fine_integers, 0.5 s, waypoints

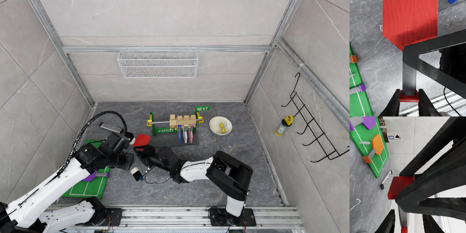R 246 138 182, 44 89 -11, 4 11 99, 39. L 198 163 186, 37 -23 -90, -33 -94 10, 25. Camera -128 -44 890, 64 0 -77, 0 -100 0
24594,13841,18182,4686,20846,18590,3936,19759,16307,18621,28696,-4531,6178,2524

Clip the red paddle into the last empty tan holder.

24664,14219,17609,4790,20932,18498,4044,19716,16298,18701,28685,-4540,6118,0
